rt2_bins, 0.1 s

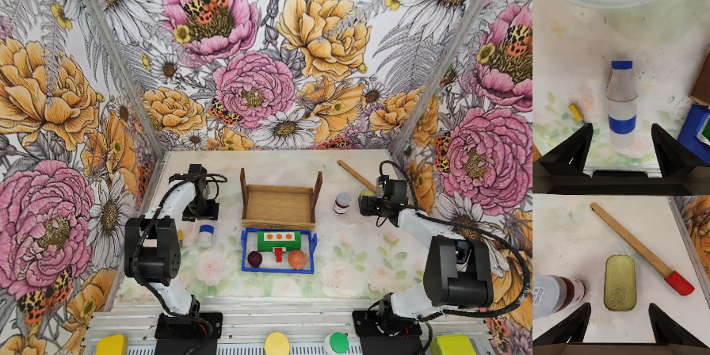R 386 -351 86, 63 -9 -77, -13 -99 1, 79. L 332 293 84, 9 0 -100, 0 -100 0, 75. Camera -126 71 889, 63 -1 -78, -1 -100 0

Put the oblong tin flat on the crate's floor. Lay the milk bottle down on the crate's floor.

0 128 128 128 128 129 128 37 128 128 128 128 128 128 48
